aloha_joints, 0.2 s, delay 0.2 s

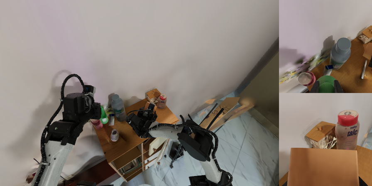R joints 52 123 81 -10 68 62, 412 -34 119, 87 -39 -29, -45 -87 -20, 70. L joints -12 68 78 -46 0 0, 340 240 327, 79 -16 -59, -20 -98 0, 19. Camera -47 47 866, 63 -3 -78, -8 -100 -3
[-0.204, 1.186, 1.358, -0.801, -0.002, 0.003, 0.21, 0.908, 2.146, 1.419, -0.178, 1.190, 1.083, 0.74]

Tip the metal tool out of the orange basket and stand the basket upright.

[-0.204, 1.186, 1.358, -0.801, -0.002, 0.003, 0.00, 0.841, 1.990, 1.500, -0.631, 0.865, 1.383, 0.30]
